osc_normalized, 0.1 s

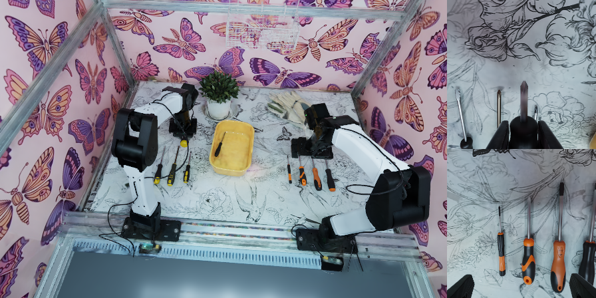R 281 -240 114, 24 -1 -97, 1 -100 1, 86. L 360 232 72, 6 4 -100, 6 -100 -4, 25. Camera -198 48 854, 55 2 -84, 6 -100 1

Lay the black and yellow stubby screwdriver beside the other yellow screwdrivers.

[0.000, 0.000, 0.000, 0.000, 0.000, 0.000, -1.00, 0.005, 0.012, -0.089, 0.005, 0.002, -0.001, 1.00]
